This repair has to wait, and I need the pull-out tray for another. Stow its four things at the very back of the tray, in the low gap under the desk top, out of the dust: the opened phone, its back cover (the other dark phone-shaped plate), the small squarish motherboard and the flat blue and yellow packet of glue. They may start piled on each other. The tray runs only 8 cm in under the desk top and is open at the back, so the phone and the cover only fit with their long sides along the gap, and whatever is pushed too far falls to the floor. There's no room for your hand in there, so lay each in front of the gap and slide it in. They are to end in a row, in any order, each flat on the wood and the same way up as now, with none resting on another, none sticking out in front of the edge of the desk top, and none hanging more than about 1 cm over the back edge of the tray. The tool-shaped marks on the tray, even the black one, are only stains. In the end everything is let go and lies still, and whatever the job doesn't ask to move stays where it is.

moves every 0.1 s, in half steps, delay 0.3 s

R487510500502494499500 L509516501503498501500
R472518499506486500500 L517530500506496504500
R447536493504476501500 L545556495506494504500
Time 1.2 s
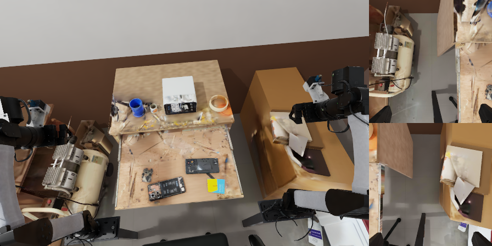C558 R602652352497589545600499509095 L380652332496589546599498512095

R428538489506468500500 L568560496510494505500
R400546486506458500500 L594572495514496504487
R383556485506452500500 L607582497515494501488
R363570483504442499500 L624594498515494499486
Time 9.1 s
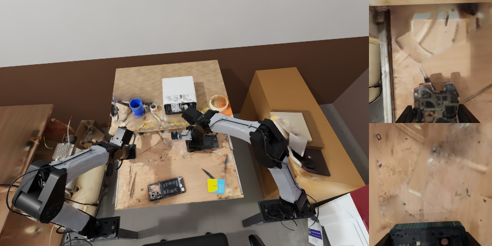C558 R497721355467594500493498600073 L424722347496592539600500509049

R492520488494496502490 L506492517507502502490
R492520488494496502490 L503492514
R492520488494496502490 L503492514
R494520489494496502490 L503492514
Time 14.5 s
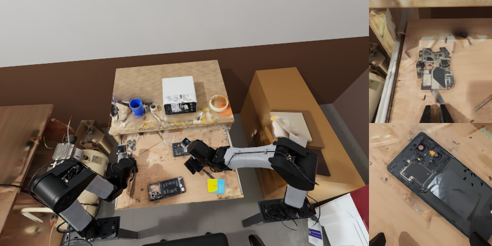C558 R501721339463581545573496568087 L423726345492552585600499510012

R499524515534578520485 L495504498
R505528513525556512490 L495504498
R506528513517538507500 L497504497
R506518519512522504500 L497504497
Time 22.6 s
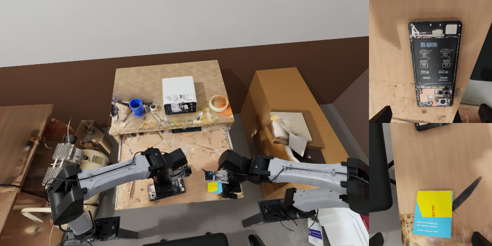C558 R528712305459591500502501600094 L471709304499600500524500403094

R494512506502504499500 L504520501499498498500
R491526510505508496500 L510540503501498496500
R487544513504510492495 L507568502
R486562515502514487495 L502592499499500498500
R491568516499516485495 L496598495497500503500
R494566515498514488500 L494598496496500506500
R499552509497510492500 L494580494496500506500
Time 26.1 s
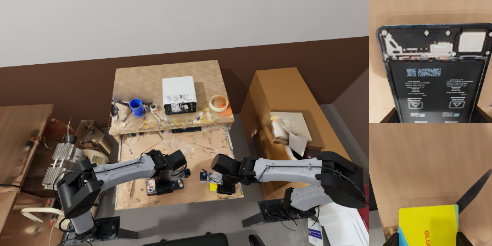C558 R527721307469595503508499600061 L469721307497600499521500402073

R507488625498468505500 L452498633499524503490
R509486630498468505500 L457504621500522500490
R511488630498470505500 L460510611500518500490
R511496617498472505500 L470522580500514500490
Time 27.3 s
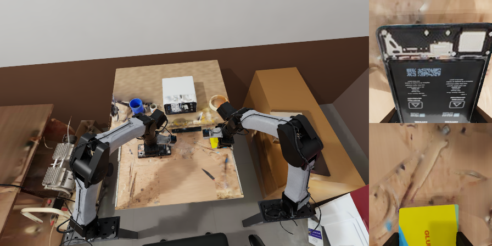C558 R532723360469595500494498600061 L454723350499600500511500401073

R491500486494494506500 L503502503
R491500486494494506500 L503502503
R491500486494494506500 L503502503
R494500487495496504500
R495502491495496504500
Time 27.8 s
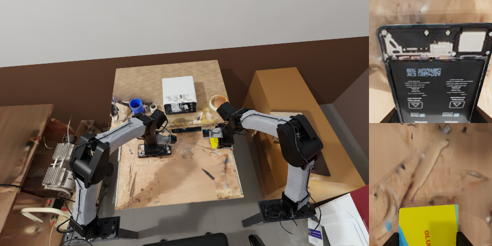C558 R532723359469595500493498600061 L454723350499600500510500401073

R498502494
R501502496
hold
hold
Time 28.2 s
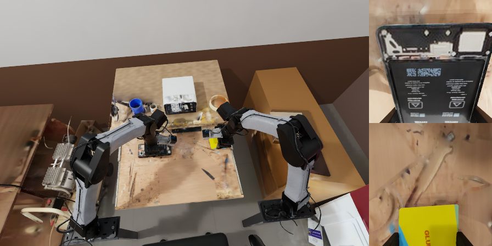C558 R531723359466594498491499600061 L454724350499600500510500400073

hold
hold
hold
hold
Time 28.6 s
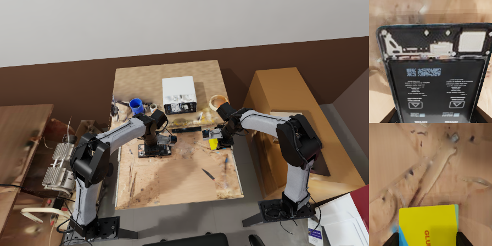C558 R531723358466594497491500600061 L454724350499600500510500400073

hold
hold
hold
R500506500501502497500 L497508499
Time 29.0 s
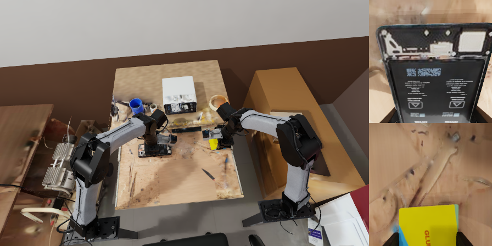C558 R531723358466594496491500600061 L454724350500600501510501400073

R500512500 L496514499
R498516501 L496520499
R497520503 L494526496
R499524503 L494528494
R501524502 L490526491
R501518502 L490522489
R503514501 L489518487
R502514499 L489516487
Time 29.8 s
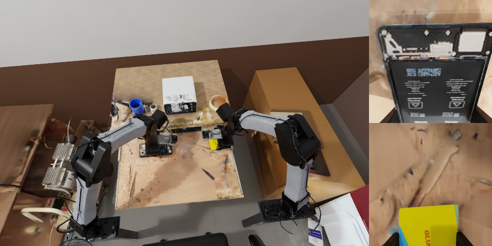C558 R531725358466594496491501600061 L455725351500600502510502400073

R502514499 L489514487
R502514499501502497514 L490514489496500501514
R502514499501502497510 L490514489496500501509
R502512499501502497519 L492510490496500501519
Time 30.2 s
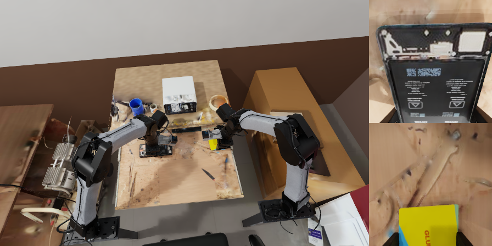C558 R531725358466594496491501600061 L455726351500600502510502400073

R502506499500502500512 L496504493496500501511
R503478497499502498508 L493460492496500501508
R506454492 L493416492
R502440495 L496418493
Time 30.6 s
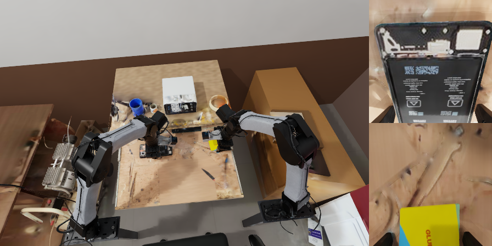C558 R531727358466594497491500600079 L455727351501600502509502400090

R500424500501502502500 L505426502
R494424506505508509500 L503446501
R491430510506514513500 L503460501
R487444506507532521500 L511468502508484487500
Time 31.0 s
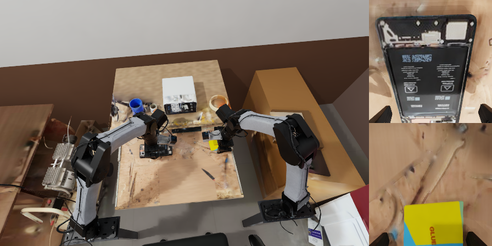C558 R532726357468595495492503600083 L454723350499600499509499400094

R487460500507546527500 L522470503511470475500
R492466494510568537500 L528476490516448461500
R491460503517582545500 L534484482517430452500
R490446514528598552500 L526484483527410444500
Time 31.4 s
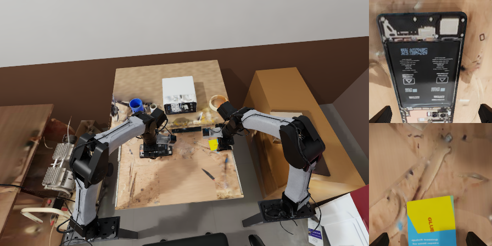C558 R532721357466594499501502600083 L454721349499600498511498401094

R491434530537612557500 L526474495539394440500
R496426537545620558500 L524462509552382436500
R500420542550628561500 L524448521564376434500
R500424542554626558494 L521444531574372439494
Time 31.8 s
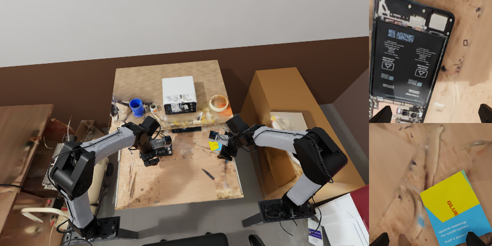C558 R536723349458589516538501592083 L453721340514599506542500409094

R502426542557624555494 L512442540578370444494
R496434544555612549480 L509454545580374449485
R491444541554604545483 L501464546580378456488
R493474534544586536476 L505480540572396465485
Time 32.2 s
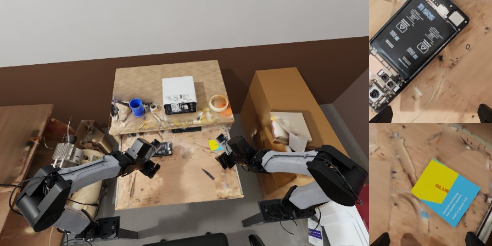C558 R537722345462579548576497565081 L452721333523591534578503438092

R490490527538570529485 L507496533563410474490
R488494525529548524488 L500510525545434484493
R490500520521530518500 L500508523534454488500
R494498519515518514500 L502494531526472489500
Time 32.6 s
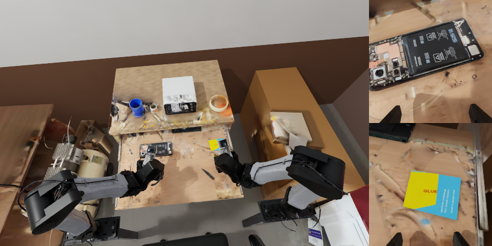C558 R534723345483562577597496524051 L456722332506571570599504487071

R500504513508508504500 L498496530514484493500
R501504510 L495496529509490497500
R502502506 L493496530508492497500
R503502503 L496496525506492500500
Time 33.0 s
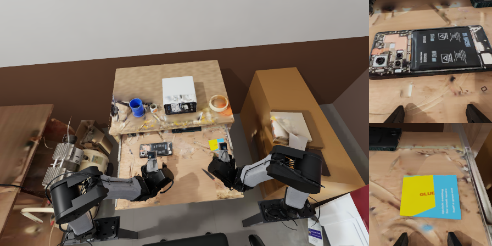C558 R533726346491554584599501510043 L457726333495562578600502505067

R503502503 L500496517506494500500
R503502503 L503496514506496498500
R503502503 L500496513506496498500
L501496510506496500500
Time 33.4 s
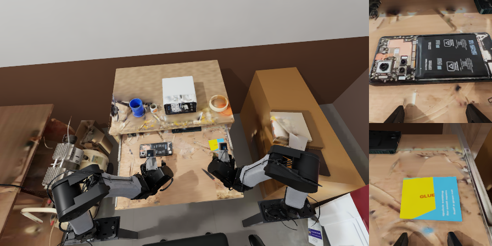C558 R533726347491553585600502509043 L456726336493561579600501508067

R503502501 L501496510506496498500
R501502502 L501498510
L501496508
L500498506
R503504501 L499498504
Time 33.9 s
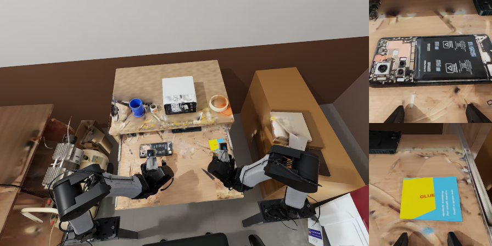C558 R533726347491553585600502509043 L456726336492560579600501509067

R502504499
R502504499
R502502499
R502504499
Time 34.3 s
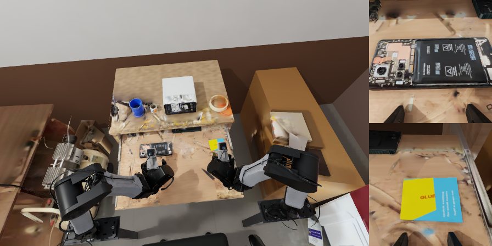C558 R533726347491552585600501509043 L456726337492559580600501509067

R502508506 L498504505499502503500
R501512510495498498500 L499510511498504505500
R496508518496498499500 L501510527498506505500
R491504524498496501500 L505510539497508503500
R489504529 L504508549496510501500
R490506533497494499500 L506508555496512499500
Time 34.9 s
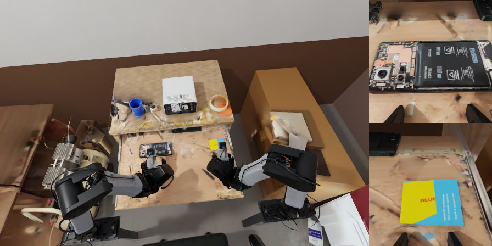C558 R533726349492552585600502509043 L456726339491559581599501510067

R489504542497494499500 L507508563494514500500
R490504546497494499500 L508508567494514500500
R492504549497494499500 L507510570494514500500
R490504550497494499500 L506510568494514500500
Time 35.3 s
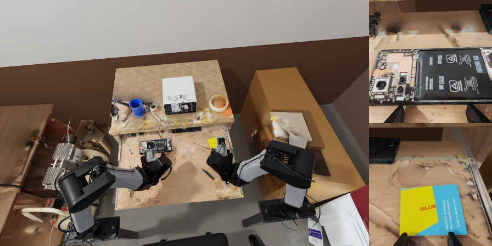C558 R532726354492552585600502509043 L454726348490558581599502511067

R490506552497494499500 L505512564494512500500
R491506554499494498500 L504512560494512500500
R492506551 L505514551494510500500
R494508551 L504514543494510500500
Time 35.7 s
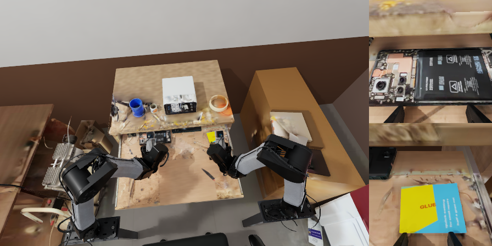C558 R531726363491553584600502509043 L452726360490558581599502510067

R495510548497496497500 L506504530496510499500
R497510546497496497500 L506494519499508496500
R497510541 L509496508499508496500
R500510536 L512496504499508496500
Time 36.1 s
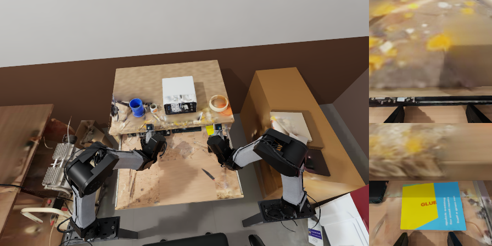C558 R530726373491552585600502510043 L451726370490558581599502510067

R500510530497498497500 L513496502499508496500
R500510525 L513496502499508496500
R500506513497500499500 L513496502499506496500
R501502504 L513496502499506496500
